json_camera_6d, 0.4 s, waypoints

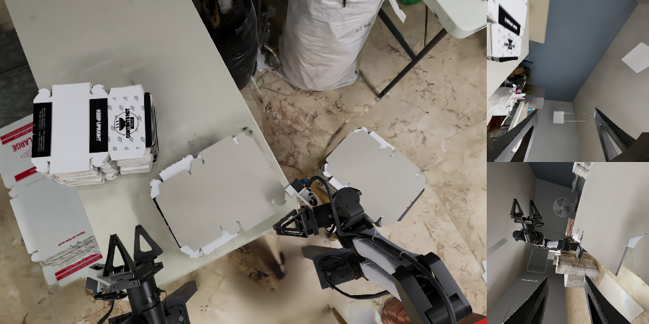R 96 176 870, -96 28 -1, -1 -1 100, 48. L -232 149 666, -27 -96 2, -22 4 -97, 79. Camera 1028, -1 -22 -97
{"right": {"position": [0.096, 0.176, 0.870], "rotation": [-0.280, -0.960, -0.008, -0.009, -0.006, 1.000], "gripper": 0.048}, "left": {"position": [-0.232, 0.149, 0.666], "rotation": [-0.936, 0.270, 0.227, -0.223, 0.044, -0.974], "gripper": 0.079}}

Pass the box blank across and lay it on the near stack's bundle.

{"right": {"position": [0.095, 0.175, 0.864], "rotation": [-0.291, -0.957, -0.022, -0.018, -0.017, 1.000], "gripper": 0.048}, "left": {"position": [-0.232, 0.149, 0.666], "rotation": [-0.936, 0.270, 0.227, -0.223, 0.044, -0.974], "gripper": 0.080}}
